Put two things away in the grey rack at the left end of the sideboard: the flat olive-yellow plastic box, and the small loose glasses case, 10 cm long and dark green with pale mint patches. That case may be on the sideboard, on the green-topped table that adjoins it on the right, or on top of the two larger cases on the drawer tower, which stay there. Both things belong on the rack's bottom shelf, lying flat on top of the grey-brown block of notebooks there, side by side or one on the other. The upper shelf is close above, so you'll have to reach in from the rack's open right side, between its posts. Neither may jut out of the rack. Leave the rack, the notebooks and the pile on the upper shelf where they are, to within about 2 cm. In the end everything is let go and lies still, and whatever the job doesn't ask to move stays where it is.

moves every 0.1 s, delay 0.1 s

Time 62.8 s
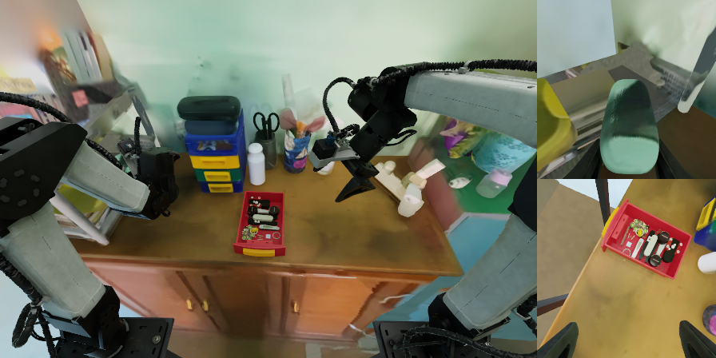C546 R530598341446583487462490592089 L402615374424522562564502577046

L472508499502480503490
L473508498501480503490
L473509496499481503490
L473510495497481502490
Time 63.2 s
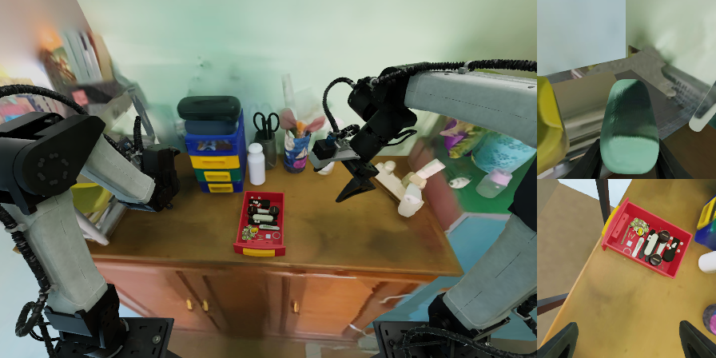C546 R530598341447584487462491592089 L396616378418519554554497584046

L473511493496481502490
L474513492494482503490
L479516487491485503490
L481516485490486503490
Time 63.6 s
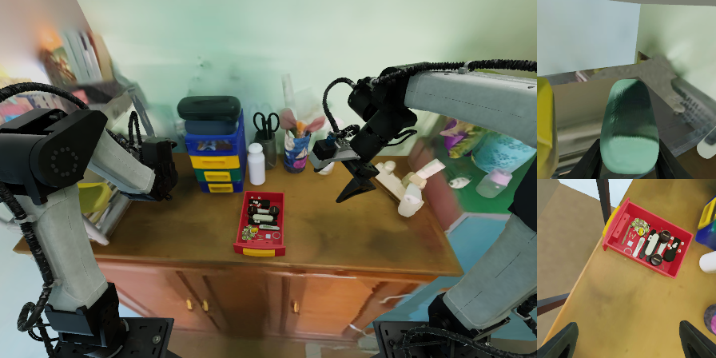C546 R530598341447584486462491592089 L391616381413518546546493589046

L482514486490486503490
L482513488491486503490
L484513486490487503490
L484514484490488504490
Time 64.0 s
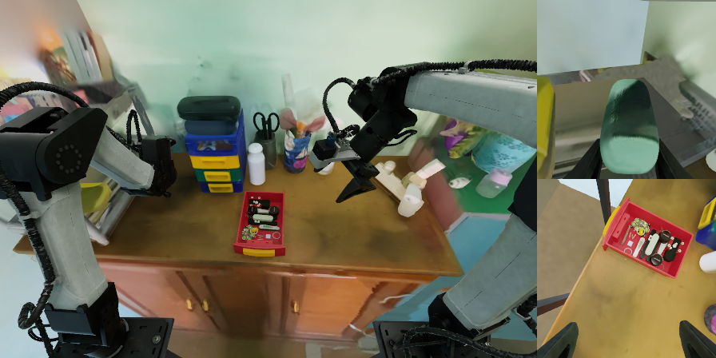C546 R530598341447584486462491592089 L388617382411519542542492591046

L484513484490487504490
L485513485490488504490
L486511486491488504490
L486511485491489504490
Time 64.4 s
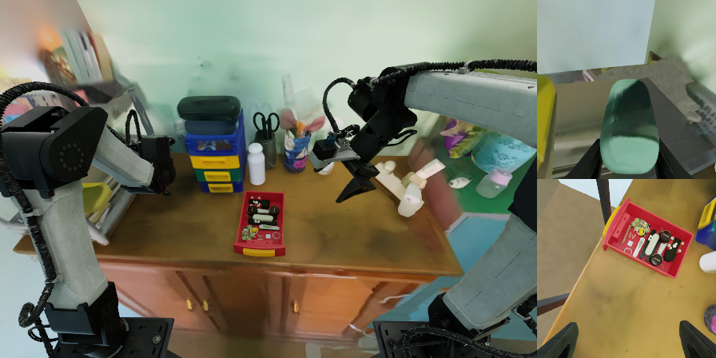C546 R530598341447584486462491592089 L387617382410519539539493592046

L487511484490489504490
L488511484490490504490
L490509484491490504490
L490509484491491504490
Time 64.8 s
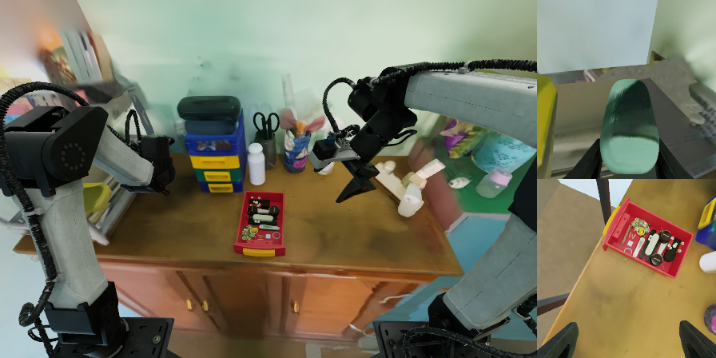C546 R530598341447584486462491592089 L386618382410519538538493592046

L490509484491491504490
L490509484491491504490
L490509484491491504490
L491509484491491504490
L492508485491492503490
L495507488492494502490
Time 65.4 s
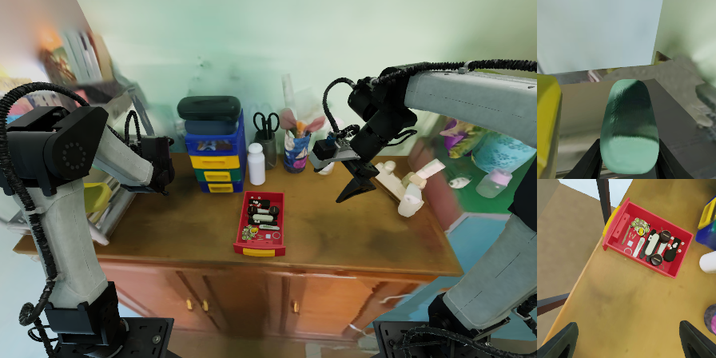C546 R530598341447584486462491592089 L384619381408519534534495594046

L496505490493495502490
L497505491493495502490
L497505491494496502490
L497505490494496502490
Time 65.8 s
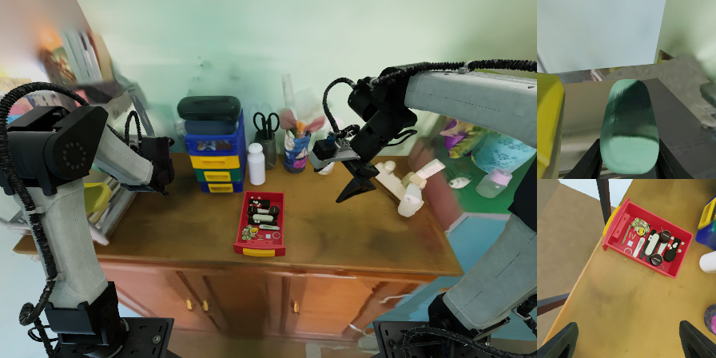C546 R530598341447584486462491592089 L384619381408519534533495594046

L497505490493496503490
L497505490493496503490
L497505490493496502490
L497505490494496502490
L497505490494496502490
L497505491494496502490
L497505490494496502490
L497505490493496503490
L497505490493496503490
L497505490493496503490
L497505491493496502490
L497505491493496502490
L498505492494497502490
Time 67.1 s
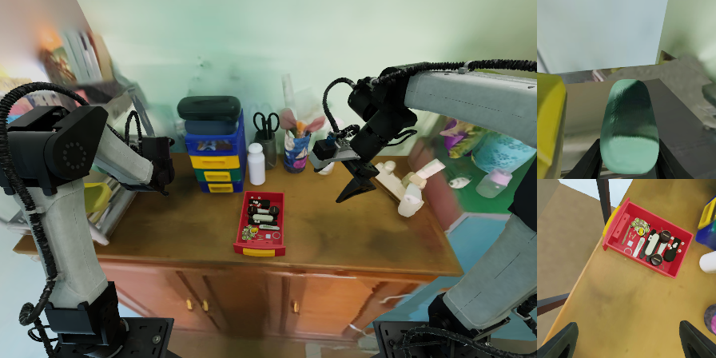C546 R530598341447584486462491592089 L384619380407519532532497595046

L498504493495497502490
L498504493495498502490
L498504494495498502490
L498504494496498501490
L498504494496498501490
L498503494496498501490
L498503494496498501490
L498503494496498502490
L498504494496498502490
L498503494496498501523
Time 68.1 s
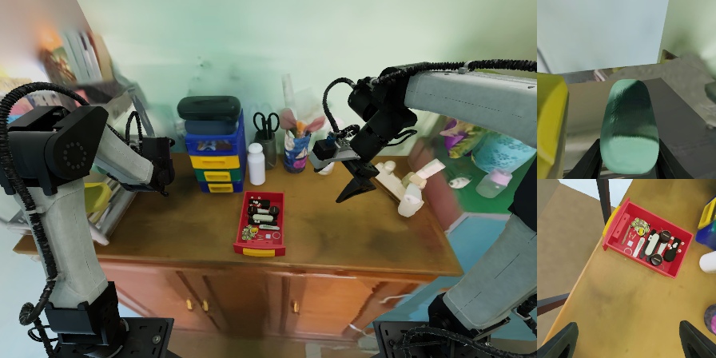C546 R530598341447584486462491592089 L384619380407519532532497595046

L498503494496498501523
L498503494496498501521
L498503494496498501500
L498503494495498501500
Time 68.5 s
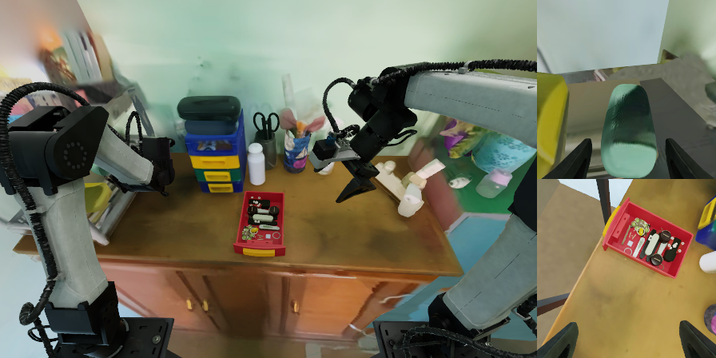C546 R530598341447584486462491592089 L384619380407519532532497595067

L498503494495498501500
L504502492495501501500
L509501491496503501500
L519498487496508501500
L526495484496513501500
L531488486497516501500
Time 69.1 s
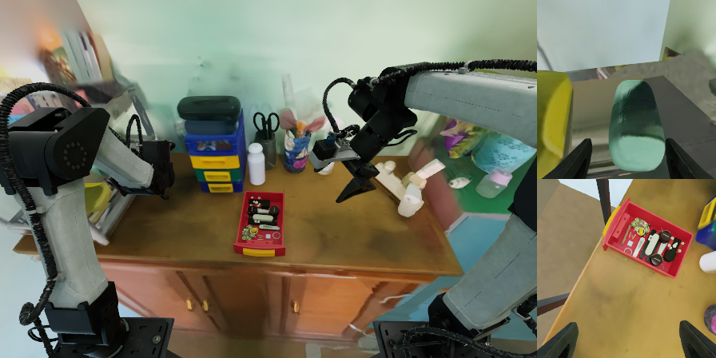C546 R530598341447584486462491592089 L386621376408519534535501594067

L530483491500516500500
L525484494500514500500
L518489496499511500500
L516493496498510500500
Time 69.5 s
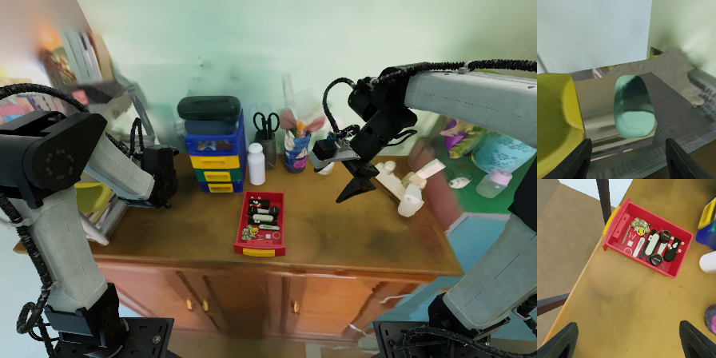C546 R530598341447584486462491592089 L393617373412518545545500589067

L515494496498509500500
L516494495498510500500
L515494495498510500500
L515494495498509500500
